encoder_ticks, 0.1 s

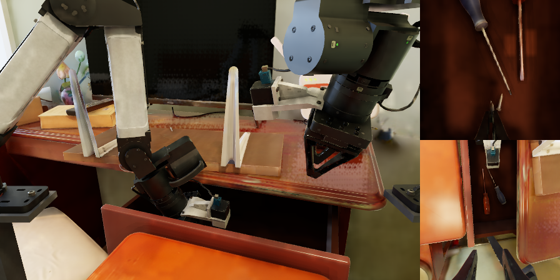R joints 114 86 58 -60 23 44, -46 -141 302, 33 20 -92, 90 -36 25, 31. L joints -74 132 43 27 -1 39, 107 44 62, 14 -44 -89, -90 32 -30, 5. Camera -436 -8 464, 95 4 -31, 3 -100 -2
3349,3023,2708,1366,2307,2543,31,1209,3554,2534,2356,2038,2490,5

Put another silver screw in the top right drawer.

3349,3023,2708,1366,2307,2543,30,1209,3573,2523,2368,2023,2498,0
